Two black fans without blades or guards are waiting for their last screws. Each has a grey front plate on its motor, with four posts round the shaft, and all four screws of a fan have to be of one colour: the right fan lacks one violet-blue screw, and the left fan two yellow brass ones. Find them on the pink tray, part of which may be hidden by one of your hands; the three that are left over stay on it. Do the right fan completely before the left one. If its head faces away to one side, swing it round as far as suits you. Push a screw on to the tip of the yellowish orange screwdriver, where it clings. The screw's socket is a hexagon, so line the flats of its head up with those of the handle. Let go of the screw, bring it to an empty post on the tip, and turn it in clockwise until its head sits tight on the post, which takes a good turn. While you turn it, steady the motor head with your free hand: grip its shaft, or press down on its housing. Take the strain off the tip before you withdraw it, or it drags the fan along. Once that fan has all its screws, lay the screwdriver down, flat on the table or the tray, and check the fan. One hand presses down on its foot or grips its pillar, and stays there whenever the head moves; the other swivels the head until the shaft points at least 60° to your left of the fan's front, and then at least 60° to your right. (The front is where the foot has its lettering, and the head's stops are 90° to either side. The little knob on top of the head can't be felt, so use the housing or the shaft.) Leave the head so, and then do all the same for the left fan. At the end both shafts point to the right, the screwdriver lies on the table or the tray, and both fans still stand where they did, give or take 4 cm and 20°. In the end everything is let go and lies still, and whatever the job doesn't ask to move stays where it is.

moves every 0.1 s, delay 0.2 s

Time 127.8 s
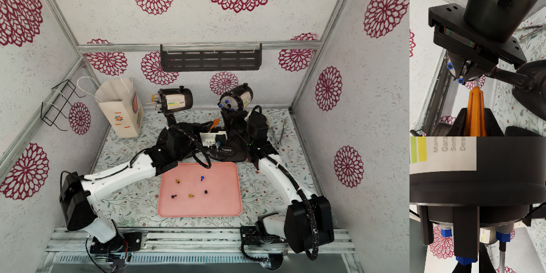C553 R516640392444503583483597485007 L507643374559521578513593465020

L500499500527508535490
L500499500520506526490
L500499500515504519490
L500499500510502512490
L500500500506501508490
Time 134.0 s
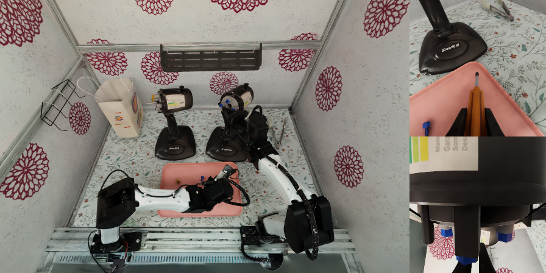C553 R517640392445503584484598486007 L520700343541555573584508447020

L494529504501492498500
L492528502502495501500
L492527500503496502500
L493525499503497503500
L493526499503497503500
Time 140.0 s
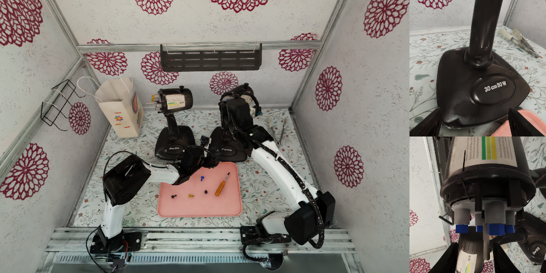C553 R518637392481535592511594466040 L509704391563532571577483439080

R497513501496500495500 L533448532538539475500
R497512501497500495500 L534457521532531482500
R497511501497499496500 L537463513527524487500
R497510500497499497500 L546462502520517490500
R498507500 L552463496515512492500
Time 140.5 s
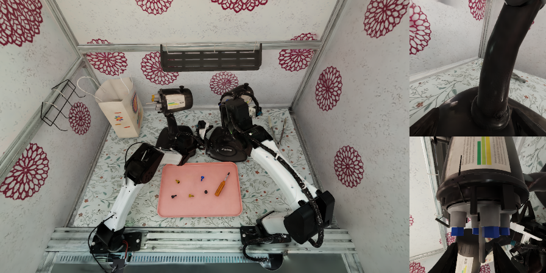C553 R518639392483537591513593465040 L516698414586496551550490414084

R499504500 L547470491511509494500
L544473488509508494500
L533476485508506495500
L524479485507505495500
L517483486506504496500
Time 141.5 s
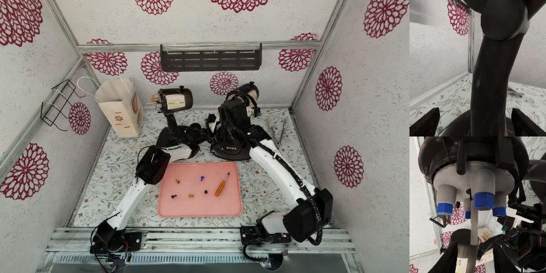C553 R518640392483540590515592463040 L530690416590487542542497409084

L503496495503502498500
hold
L499499500
L499498500
hold
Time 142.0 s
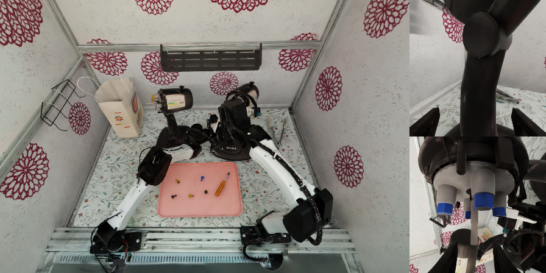C553 R518640392483540590515592463040 L533687414590483539540500408084

hold
hold
hold
hold
L503501503499499500500
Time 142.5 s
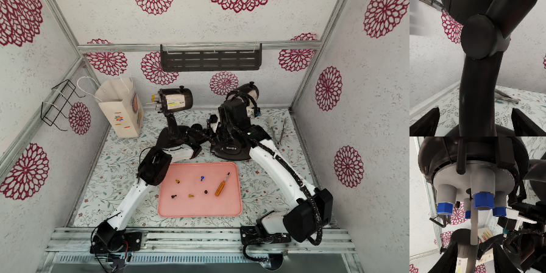C553 R518640392483540590515592463040 L533687414591482538539500408084

L507502504498499501500
L512503506498499501490
L515508507496499502490
L516510506496500502484
L516512504496500502489
L511512503496499503495
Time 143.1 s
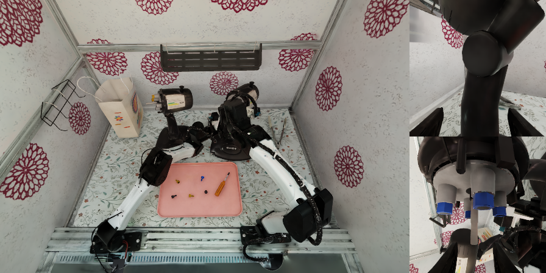C553 R518640392483540590515591463040 L536683416590479537539502408070

L506512502496499503500
L503511502496498503460
L502509502497498502460
L500508504497497502460
L500508504497498502460
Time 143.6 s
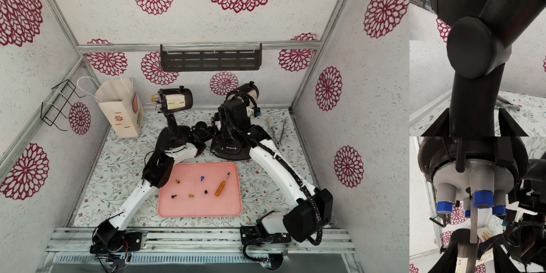C553 R518640392483540590515591463040 L539684415591480536537502407053

L500508504497498502460
R501500500500500499500 L497507504497498501490
R503501500499499498500 L494506505498498501490
R504500501498498498500 L491506503498498501490
R504499501498498497500 L488506501497498501490
R505500501498498497500 L486506499497499501490
R504502500498499496500 L485507498497500502490
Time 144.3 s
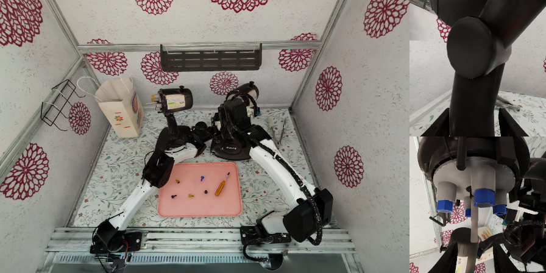C553 R517640392482540590516591463040 L538684415591479537538502407054

R503504500498499497500 L486508499497500502490
R503504500498500497500 L486508501496501503490
R503503500498500498500 L488508502496501503490
R503503500 L490508503496501503490
R503502500 L491508503496501503490
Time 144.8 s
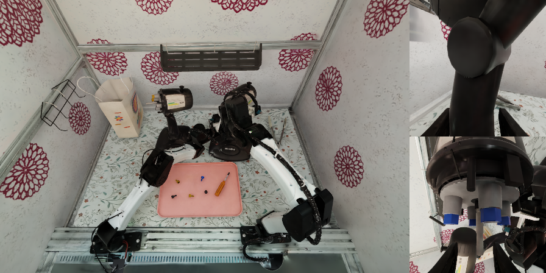C553 R518639392481540590517591463040 L536684414590479539540502408054

R502502500 L491508504496501503490
L491508504496501503490
L492508504496501503490
L494508504496501502490
L496508504497501502490
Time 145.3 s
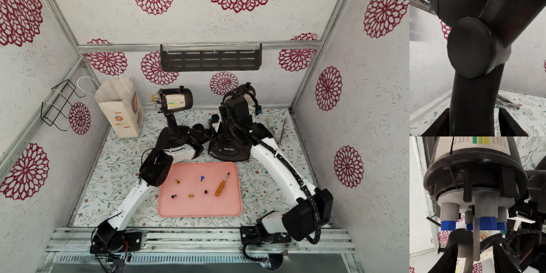C553 R519640392482542589519590461040 L535684414590479539540502408054

L497508504497500502490
L497508504497500502490
L498507504497499502490
L499507504497499501490
L499507503497499501490
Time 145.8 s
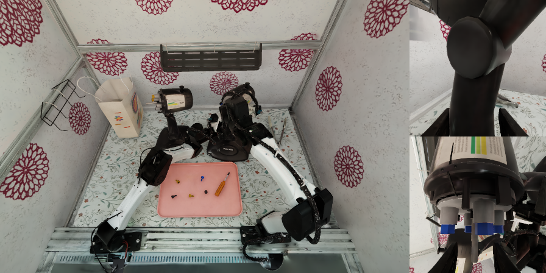C553 R519640392482542589519590461040 L534684414591480537538502408054

L499507503
L499506502
L499506502
L499506502
L499506502
L499506502
L499505502
L500505502
L500505502
L500505502
L500505502
R502499500500501500482 L500504501
R504499501501502500482 L501502500
R504499501501502500490 L501502500
R503499501 L501502500
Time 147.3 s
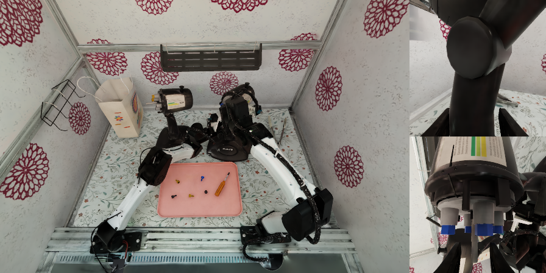C553 R519640392482542589519590461028 L534684414591480537538502408054

R502499501500501500478 L501502500
R502499500500501500478 L501502500
R502499500501501500493 L502502500
R502499501501501500494 L502502500
R502499501501501500494 L502502500
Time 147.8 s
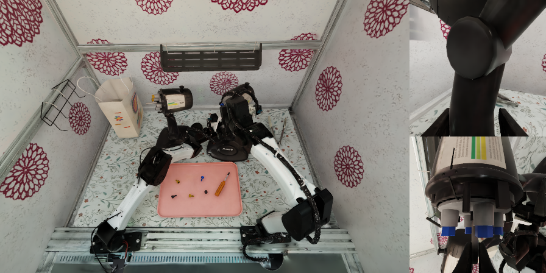C553 R519640393482542589519590461007 L534684414591480537538502408054

R502499500501501500494 L502502500
R503496503504507502494 L502502500
R504493505507513503494 L502502500
R503491508512524508494 L501502500
R504490512518535512494 L501502500
R503491513522543514494 L501502500
R503491513524547514494 L501502500
R502493514526549512494 L502502499
R502493513525549509494 L502502498
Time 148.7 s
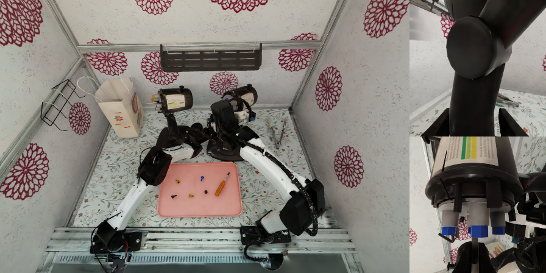C553 R516640396505531595500595469007 L533684414590480538539502408054

R502495513523546506494 L502502498
R501497511520541503494 L503502496499503500490
R500499508514530501494 L503502496499503500490
R499500506509520500494 L503501496499503500490
R500500501504511500494 L503502496499503500490
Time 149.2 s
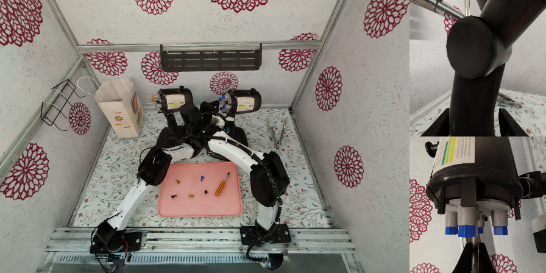C553 R512641403553507585483599502007 L533684415590481540541502409054

R501500499502505500494 L503502496499503500490
R501500498 L503502496499503500490
R501500497 L502502496499503500490
R501500498 L503501496499503500490
R501500497 L502501496499503500490
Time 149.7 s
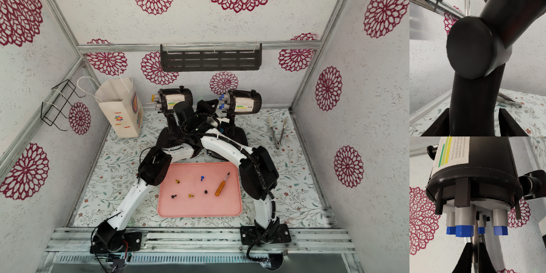C553 R511641405562502578484598510007 L533684415590481540541502409054

R501500497 L502501497
R501500498 L502501497
R501500498 L502501497
R501500498 L502501497
R501500498 L502501497
R501500498 L502501497
R501500498 L502501498
L501501498
L501501499
hold
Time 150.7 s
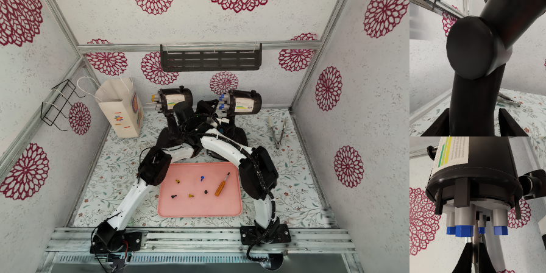C553 R511641405563502578484598511007 L533684414590481538539502408054

hold
R498501499497495500494
R496503499495489500494
R496504494490478500494
R496506490484467500494
R497507485479457498494
R497508483477453496494
R499509481476451494494
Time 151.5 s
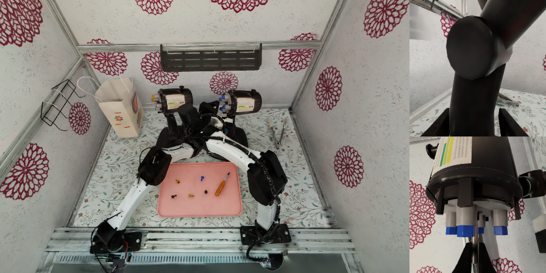C553 R512641401545510589482598498007 L533684414591481538539502408054

R500510480476451491494
R502510479477451489494
R503511478477452487494
R505512477478452484494
R506513476479453482494
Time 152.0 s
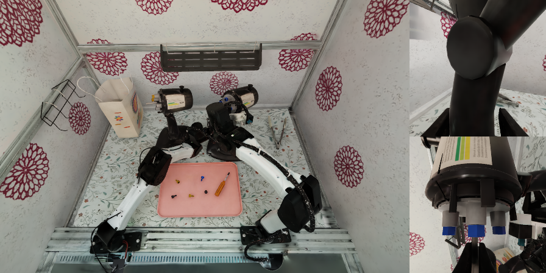C553 R516640396502531595498595469007 L534684414591481538539501408054

R508513476480453479494
R510514476481454477494
R512514477483455474494
R514514478485456473494
R516513480488457471494
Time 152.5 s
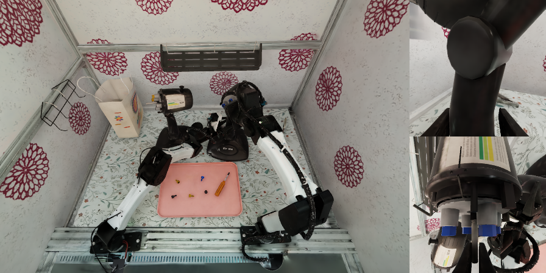C553 R523640392469553578538583459007 L534684414590481538539501408054

R519513482490457470494
R519512484493458469494
R520511486496457469494
R521510490500458468494
R522509493503458467494
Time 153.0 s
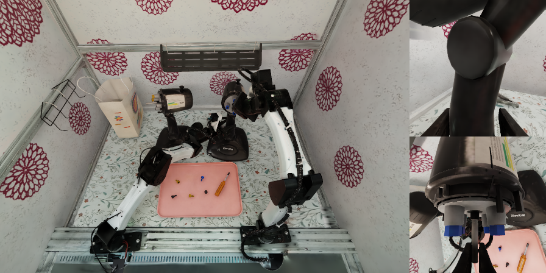C553 R529640391461574555580557480007 L534684414590481538539501408054

R521508498508459466494
R520506503511460465494
R519504507515460465494
R517502511517461466494
R516500515521462467494
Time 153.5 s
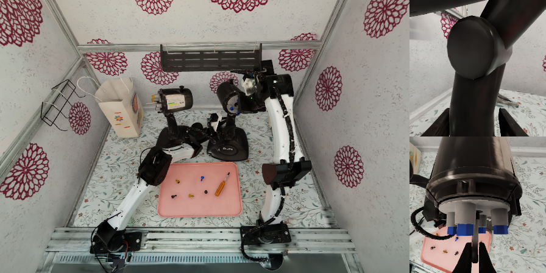C553 R535640392471584546595520524007 L534684414591481538539501408054

R516498518524463467494
R514496520527464469494
R513494522529466470494
R511493522531466472494
R509492522533466474494
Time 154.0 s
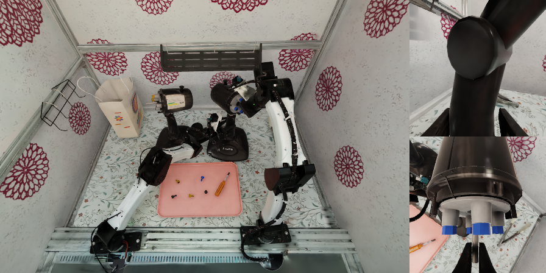C553 R540641395482581556575474561007 L534684414591480538539501408054

R508494520532468477494
R507495518530470479494
R506499513522476484494
R506502508515482488494
R504502506510488492494
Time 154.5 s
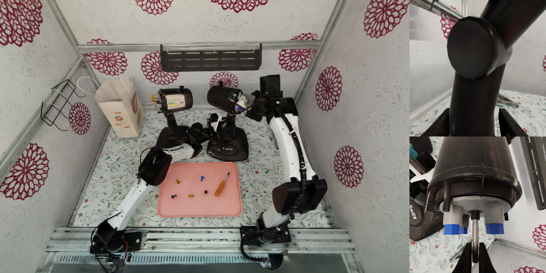C553 R543641398480564574537435566007 L534684414591480538539501408054

R503502504506492494494
R503502503504494496494
R503502502503495497494
R503502502503495497494
R503502502503496497494
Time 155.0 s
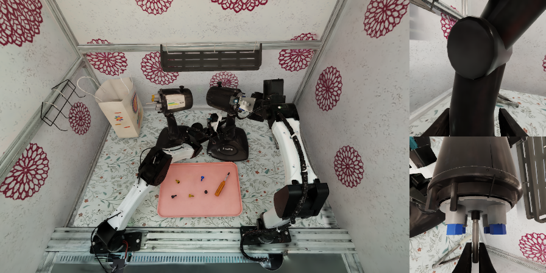C553 R543641400477559577526427563007 L534684414591480538539501408054

R502502502502497498494
R502502501
R502502500
R502502500
R502502500
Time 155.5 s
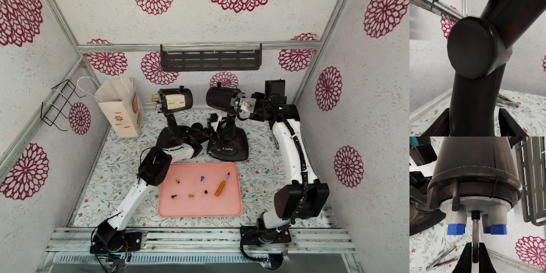C553 R544641400474557578522425562007 L534684414590480538539501408054

R502502500
R502502500
R501502500
R501502500
R501502500
R501502500
R501502500
R501502500499501500540
R501502500499501500540
R498501499499499501527
R486499498500495503500
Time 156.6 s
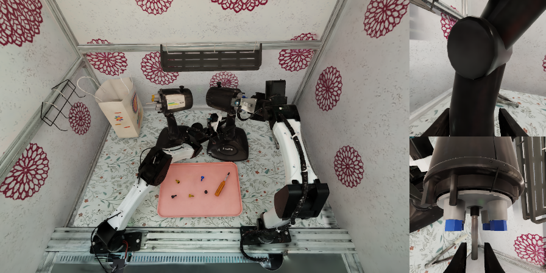C553 R548642401481558579523424561045 L534684414591480538539501408054

R484498497500494504500
R486498498500494504500
R488498498500495503500 L500501500500500501540
R490498498500496503500 L500501500500500501540
R494499499 L500496500504499501532
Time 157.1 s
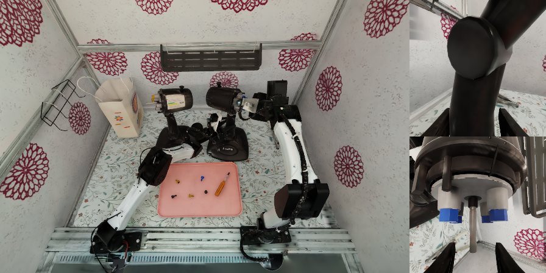C553 R548642401480558579523424561046 L534685414591481538538499408057

R497499499 L499455499523498494500
L499428500533498490500
L499428499533498490500
L499430499532498491500
R502498495 L494436496531499491500
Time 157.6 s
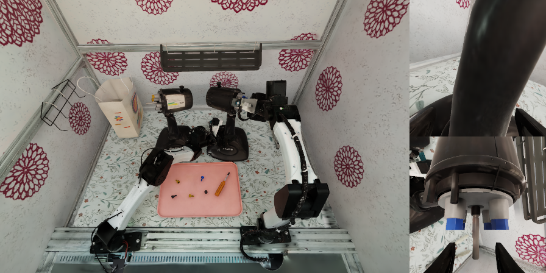C553 R545642400476558578522425562046 L534702415592500540539478410092

R503496490498500500500 L488442493528499491500
R506488479499500500500 L477451488524499492500
R509479470501501500500 L468464483520499494500
R507479458505503503505 L462470474515499497500
R507485451508506506505 L462469468512499499500
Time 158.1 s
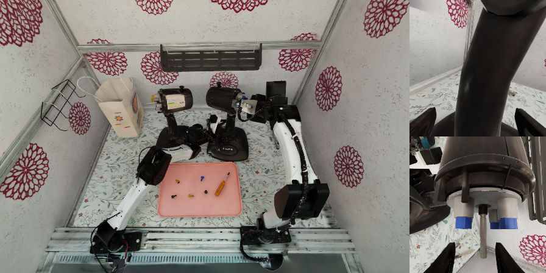C553 R545642397475561576523428565046 L529693414591492541540487409092

R502508450508507511509 L460461457509499501496
R498522458509508515507 L460452450508498502500
R486531484511508521511 L453447447506496500494
R474531508513506526508 L447448451505494498500
R462523527515504529510 L440453459502490495491
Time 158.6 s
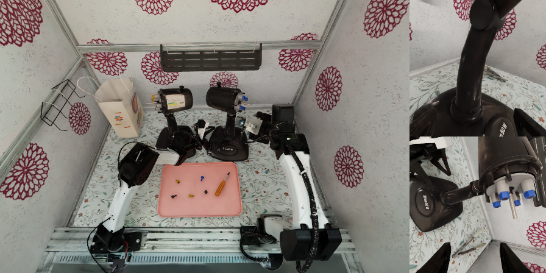C553 R545648377474555580534428561058 L514690401590502544543481412088

R457516536515503531506 L435459467499487493492
R453504535516501533508 L432459474498485489490
R451500532516501534506 L431458477497483486493
R449495525514499535509 L430460478496482483489
R447491519514498535506 L430463477496481480492
